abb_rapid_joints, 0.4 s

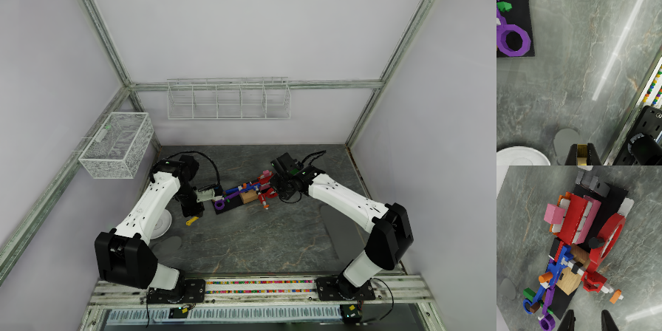R joints 38 95 80 -45 8 79, 344 -71 175, 48 19 -86, -57 -68 -47, 22. L joints -11 84 78 -85 11 57, 223 227 185, -6 -19 -98, -92 -37 13, 8. Camera -114 58 871, 64 -2 -77, -2 -100 1
T_ROB_R: MoveAbsJ [38.1,94.7,79.7,-44.5,8.2,78.6], vmax, fine, tool0;
T_ROB_R: g_MoveTo 21.6;
T_ROB_L: MoveAbsJ [-10.9,83.5,77.6,-84.9,11.5,57.1], vmax, fine, tool0;
T_ROB_L: g_MoveTo 8.0;

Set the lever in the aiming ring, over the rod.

T_ROB_R: MoveAbsJ [46.9,89.3,71.6,-32.2,18.9,75.9], vmax, fine, tool0;
T_ROB_R: g_MoveTo 21.4;
T_ROB_L: MoveAbsJ [-8.2,89.7,91.0,-87.8,25.0,53.6], vmax, fine, tool0;
T_ROB_L: g_MoveTo 0.0;
